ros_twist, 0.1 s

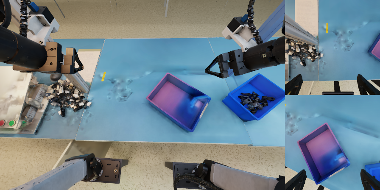R 328 -232 269, 44 30 -85, 40 -91 -12, 92. L 276 251 320, 48 0 -88, -1 -100 -1, 93. Camera 55 3 566, 48 5 -88, 5 -100 -3

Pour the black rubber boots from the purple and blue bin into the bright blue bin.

right_twist: {linear: {x: -0.088, y: -0.023, z: 0.089}, angular: {x: -0.19, y: -0.03, z: -0.67}}
right_gripper: {position: 0.093}
left_twist: {linear: {x: 0.000, y: 0.000, z: 0.000}, angular: {x: 0.00, y: 0.00, z: 0.00}}
left_gripper: {position: 0.093}
